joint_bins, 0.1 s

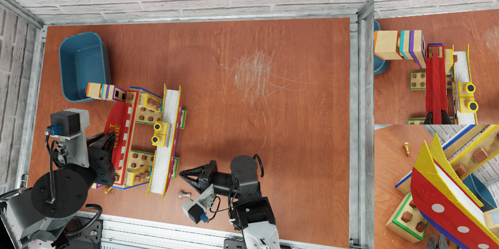R joints 16 85 23 22 -65 -83, 226 -82 112, 7 96 -27, 72 14 68, 4. L joints -51 93 99 -61 -31 -36, 318 47 304, 70 -6 -71, -9 -100 -1, 6. Camera 318 -181 696, 9 17 -98, 7 -98 -17

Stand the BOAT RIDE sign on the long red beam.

128 128 128 128 128 128 13 128 128 127 129 128 128 0
